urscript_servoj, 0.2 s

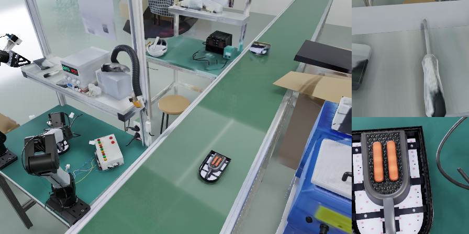R joints 48 67 35 -10 -13 -14, 199 -6 137, 33 70 -64, 91 -40 4, 45. L joints -4 71 112 -72 3 1, 287 253 454, 85 -10 -52, -12 -99 0, 47. Camera -316 -1040 1018, 67 43 -60, 54 -84 1
servoj([0.8369, 1.1625, 0.6152, -0.1676, -0.2208, -0.2421]) # right
rq_move(135) # right
servoj([-0.0633, 1.2394, 1.9483, -1.2575, 0.0458, 0.0222]) # left
rq_move(129) # left

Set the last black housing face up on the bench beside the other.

servoj([0.7658, 0.9867, 0.5600, -0.3457, -0.1473, -0.1630]) # right
rq_move(134) # right
rq_move(126) # left
